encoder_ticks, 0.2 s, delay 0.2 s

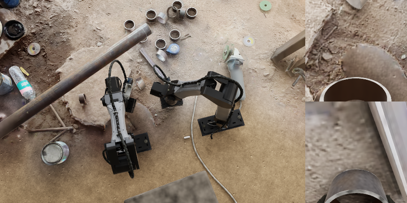R joints 55 100 44 -33 4 58, 162 -24 22, 8 -2 -100, -6 -100 1, 58. L joints -3 62 37 -55 14 27, 182 180 122, 16 -25 -96, -53 -84 13, 58. Camera -210 167 1445, 27 -7 -96, -25 -97 0
2669,3186,2553,1678,2096,2707,58,2015,2751,2469,1419,2207,2361,58

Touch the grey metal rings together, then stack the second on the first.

2670,3194,2554,1690,2105,2707,88,2014,2750,2470,1424,2206,2357,17
